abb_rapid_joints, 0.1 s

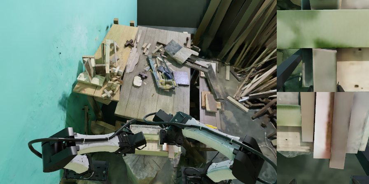R joints 53 85 62 -67 0 50, 149 -101 240, 1 1 -100, 5 -100 -1, 55. L joints -65 81 39 -42 -14 -65, 133 114 162, 27 2 -96, 1 -100 -2, 22. Camera -125 42 1076, 56 3 -83, 7 -100 1
T_ROB_R: MoveAbsJ [52.8,85.0,62.4,-67.1,0.4,50.3], vmax, fine, tool0;
T_ROB_R: g_MoveTo 54.6;
T_ROB_L: MoveAbsJ [-65.1,81.4,39.1,-42.4,-14.2,-64.6], vmax, fine, tool0;
T_ROB_L: g_MoveTo 22.1;

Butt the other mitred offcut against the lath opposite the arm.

T_ROB_R: g_MoveTo 54.9;
T_ROB_L: g_MoveTo 47.6;
